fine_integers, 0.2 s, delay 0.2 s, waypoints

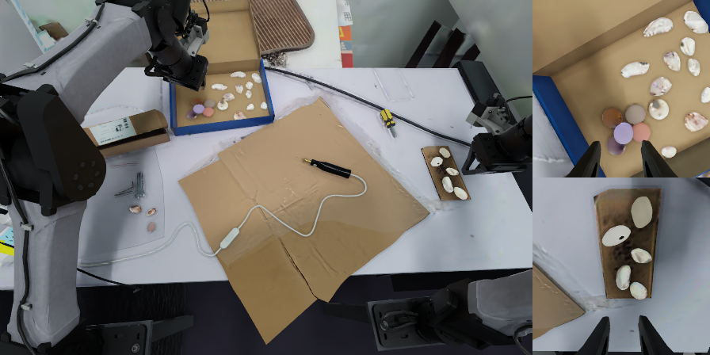R 277 -470 90, 1 0 -100, -4 -100 0, 28. L 551 132 90, 38 -12 -92, -40 -92 -4, 39. Camera 61 7 564, 42 -6 -90, -7 -100 3
27702,-47011,8955,31366,-617,145,2837,55069,13179,9033,29678,-6286,6268,3880

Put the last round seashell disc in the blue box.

27737,-47021,8873,31404,-651,114,2772,53812,13561,10307,29817,-6287,5822,3760
